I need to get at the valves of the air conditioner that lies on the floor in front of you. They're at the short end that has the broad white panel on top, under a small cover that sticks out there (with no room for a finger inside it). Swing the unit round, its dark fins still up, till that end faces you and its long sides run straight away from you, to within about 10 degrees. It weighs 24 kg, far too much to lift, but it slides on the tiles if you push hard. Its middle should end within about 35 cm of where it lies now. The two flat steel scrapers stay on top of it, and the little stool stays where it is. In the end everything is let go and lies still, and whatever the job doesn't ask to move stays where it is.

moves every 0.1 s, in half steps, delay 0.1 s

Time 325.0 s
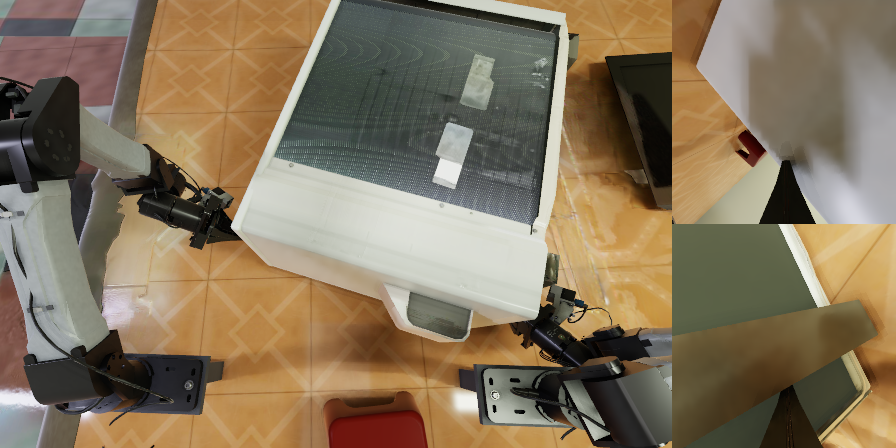C569 R584689277452548573526588459000 L446670306585548478552429547000

R500500500500500500500 L500500500500500500500
R500500500 L500500500500500500500
R496500498 L530484498501502490500
L536480501503504488500
L512486505502500494500
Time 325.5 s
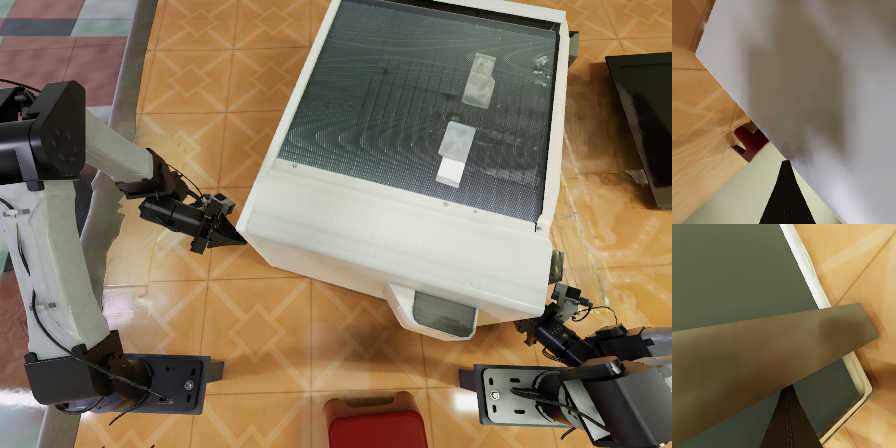C569 R586689278453547574527588461000 L447670304586545476550429550000

L504488506
L504490506
R504500502500502498500 L513484521512502499500
R508498505 L521480536522506502500
R508494507496504502500 L524478534524506504500
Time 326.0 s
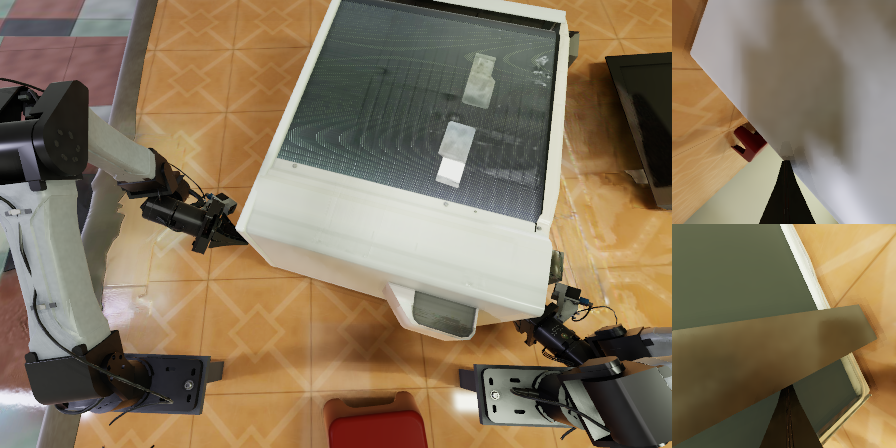C569 R586689278453548574528588461000 L447670304586545476550429549000

R509490509496506504500 L524472528522506506500
R515488513500506504500 L527466516514504501500
R519484515504506500500 L531464508506502494500
R576440556543510487500 L582424500497496462500
R631394598582516476500 L635382494489490429500
